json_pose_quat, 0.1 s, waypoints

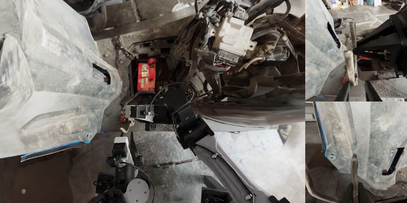R 284 190 205, -4 97 -26, 99 6 8, 9. L 209 183 199, 91 15 -38, 16 -99 -3, 25. Camera 236 71 785, 16 8 -98, 12 -99 -6
{"right": {"position": [0.284, 0.190, 0.205], "rotation": [0.420, -0.526, -0.594, -0.441], "gripper": 0.009}, "left": {"position": [0.209, 0.183, 0.199], "rotation": [0.054, -0.829, -0.058, -0.553], "gripper": 0.025}}

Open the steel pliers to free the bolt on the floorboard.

{"right": {"position": [0.286, 0.178, 0.228], "rotation": [0.401, -0.535, -0.604, -0.433], "gripper": 0.000}, "left": {"position": [0.199, 0.193, 0.205], "rotation": [0.062, -0.829, -0.074, -0.550]}}
